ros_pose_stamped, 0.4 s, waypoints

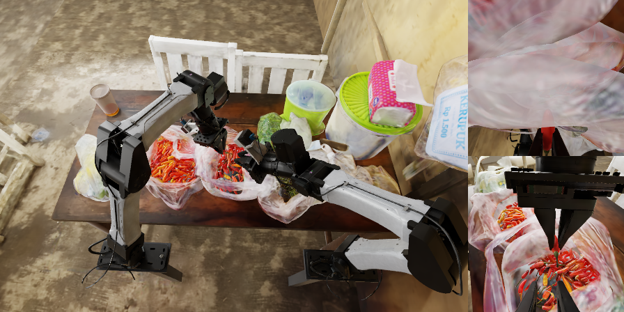R 255 2 177, 40 77 -50, 89 -46 -1, 21. L 301 62 146, -21 -32 -92, 88 -47 -3, 10. Camera -112 6 831, 50 2 -87, 4 -100 0
right_pose: {position: {x: 0.2551, y: 0.0024, z: 0.1766}, orientation: {x: -0.741, y: -0.449, z: -0.426, w: 0.261}}
right_gripper: {position: 0.0207}
left_pose: {position: {x: 0.3009, y: 0.0617, z: 0.1460}, orientation: {x: 0.839, y: 0.508, z: -0.176, w: 0.087}}
left_gripper: {position: 0.0102}

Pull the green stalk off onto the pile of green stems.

right_pose: {position: {x: 0.2599, y: 0.0062, z: 0.1859}, orientation: {x: -0.736, y: -0.442, z: -0.439, w: 0.266}}
right_gripper: {position: 0.0204}
left_pose: {position: {x: 0.2952, y: 0.0664, z: 0.1630}, orientation: {x: 0.838, y: 0.505, z: -0.179, w: 0.106}}
left_gripper: {position: 0.0075}
